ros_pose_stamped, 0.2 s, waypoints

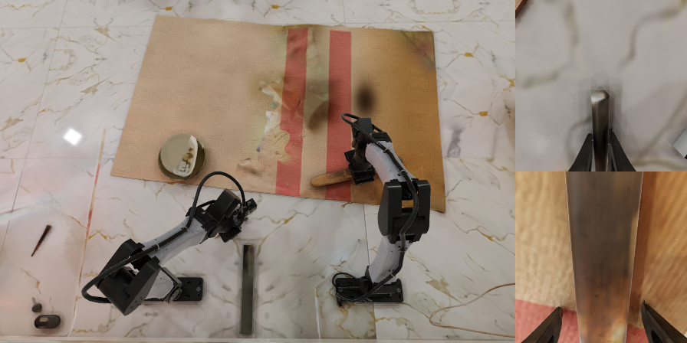R 381 -300 19, 0 -9 -100, -97 -24 2, 72. L 203 111 15, 15 -29 -95, -84 -54 3, 14. Camera -8 6 1112, 34 3 -94, 0 -100 -3
right_pose: {position: {x: 0.3814, y: -0.3005, z: 0.0189}, orientation: {x: 0.787, y: -0.615, z: 0.029, w: 0.033}}
right_gripper: {position: 0.0725}
left_pose: {position: {x: 0.2028, y: 0.1113, z: 0.0150}, orientation: {x: 0.866, y: -0.473, z: 0.135, w: 0.092}}
left_gripper: {position: 0.0141}

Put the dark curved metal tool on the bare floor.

right_pose: {position: {x: 0.3814, y: -0.3008, z: 0.0187}, orientation: {x: 0.788, y: -0.615, z: 0.029, w: 0.032}}
right_gripper: {position: 0.0723}
left_pose: {position: {x: 0.2173, y: 0.1058, z: 0.0181}, orientation: {x: 0.863, y: -0.469, z: 0.163, w: 0.093}}
left_gripper: {position: 0.0000}
